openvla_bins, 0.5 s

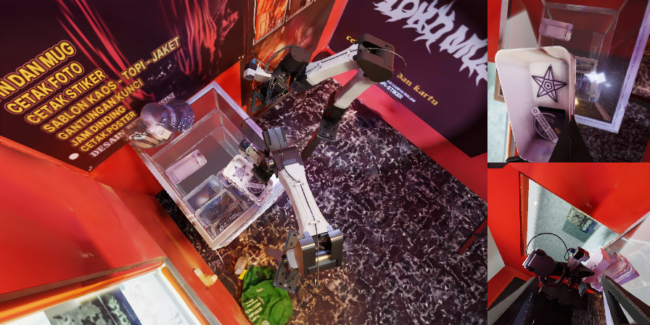R 57 -189 829, -50 79 -35, -47 9 88, 92. L 48 24 903, -34 15 93, 60 -73 34, 2. Camera 1022, 0 -29 -96

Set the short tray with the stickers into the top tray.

128 128 128 128 128 128 255 127 136 158 105 133 127 0
